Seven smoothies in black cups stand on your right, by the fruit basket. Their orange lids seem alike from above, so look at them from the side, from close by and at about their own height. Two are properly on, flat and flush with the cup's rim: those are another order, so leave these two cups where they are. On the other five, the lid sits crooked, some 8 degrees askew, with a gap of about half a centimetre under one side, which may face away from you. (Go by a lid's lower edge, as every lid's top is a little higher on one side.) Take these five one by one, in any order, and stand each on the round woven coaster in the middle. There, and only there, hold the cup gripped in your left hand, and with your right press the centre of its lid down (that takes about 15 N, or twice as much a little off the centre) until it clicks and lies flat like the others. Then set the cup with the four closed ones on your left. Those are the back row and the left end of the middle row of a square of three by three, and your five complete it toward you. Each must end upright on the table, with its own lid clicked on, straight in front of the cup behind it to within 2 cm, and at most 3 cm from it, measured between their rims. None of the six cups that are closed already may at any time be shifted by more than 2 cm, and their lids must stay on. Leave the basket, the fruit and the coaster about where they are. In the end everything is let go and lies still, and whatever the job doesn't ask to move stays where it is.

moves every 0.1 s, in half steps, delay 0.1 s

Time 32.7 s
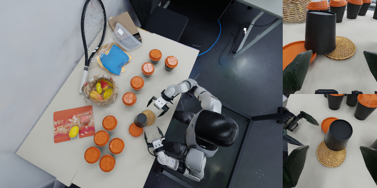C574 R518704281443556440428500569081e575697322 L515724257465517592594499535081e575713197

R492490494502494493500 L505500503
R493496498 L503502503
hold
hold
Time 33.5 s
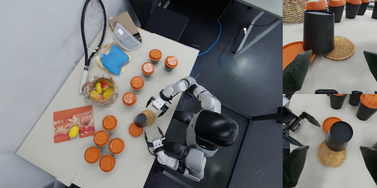C574 R517703280447559439426501567081e572693323 L516725258467517593594500534081e575713197

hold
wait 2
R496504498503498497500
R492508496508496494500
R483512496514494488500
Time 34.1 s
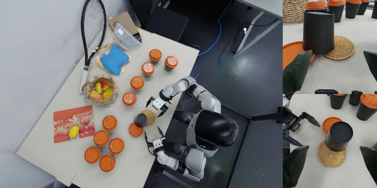C574 R516703280448560439425502566081e570692323 L516725258467517593594500534081e574713197

R479518497517496483500
R475524495523494478500
R473530496526494475500e451442489
R473532499526494475500e454438486
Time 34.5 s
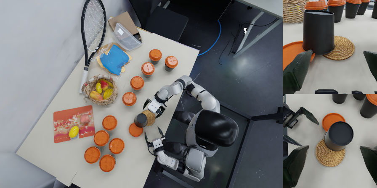C574 R512704278456570444422501563081e563686321 L516725258467517593594500534081e574713197

R477532498522494476500
R483526496516496482500
R485520497514496486500
R484512503514498491500
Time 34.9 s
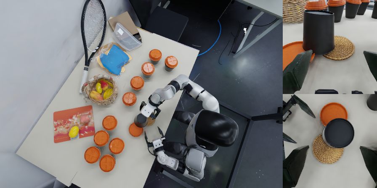C574 R509708277468582452419503559081e556677318 L516725258467517593594500534081e574713197

R483510501514498491500
R486506502509500495500
R486506502509500495500
R486504502510498497500e488474486
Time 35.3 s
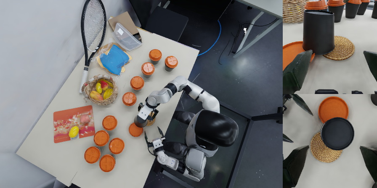C574 R507710277474587458419504558081e552673315 L516725258467517593594500534081e574713197

R487500500507498499500e491476489
R496500501
hold
R496496501
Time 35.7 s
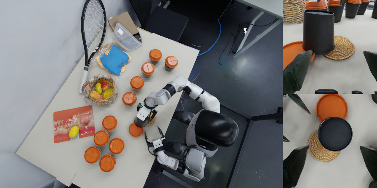C574 R505711277476589461418503557081e551671314 L516725258467517593594500534081e574713197

R496496501
R496496501
R497496500
R497496500
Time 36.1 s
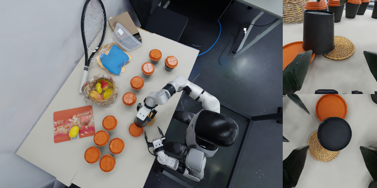C574 R505711277475589461418502557081e551671314 L516725258467517593594500534081e574713197

hold
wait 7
R496516493
R492532484
R488546479
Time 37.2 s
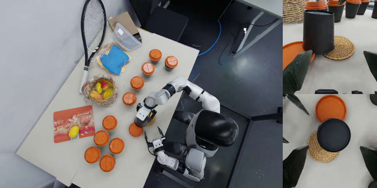C574 R505712276475588460418502557081e550671313 L516725258467517593594500534081e574713197

R486552483
R487550487
R491544489
R494534492
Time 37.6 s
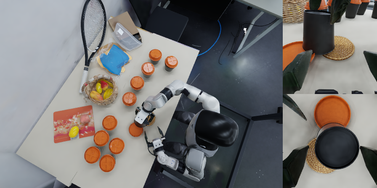C574 R502719272475588460418503557081e549676310 L516725258467517593594500534081e574713197

R496528495
R499518498
R501514502
R503510503
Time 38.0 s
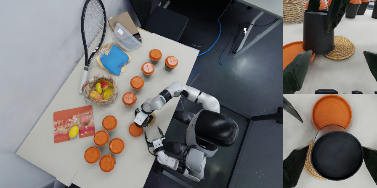C574 R501722271474588460418503558081e548678309 L516725258467517593594500534081e574713197

R504510502
R503510500
R504508502503498497474
R504504502502498499474
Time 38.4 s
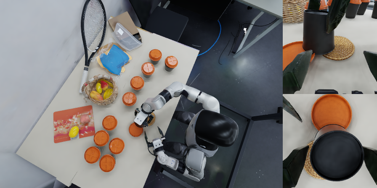C574 R501722271474588460418502558076e548678309 L516725258467517593594500534081e574713197

R503502503502500499485
R503498503502500499490
R501500502502500499490
R501498502502500499490
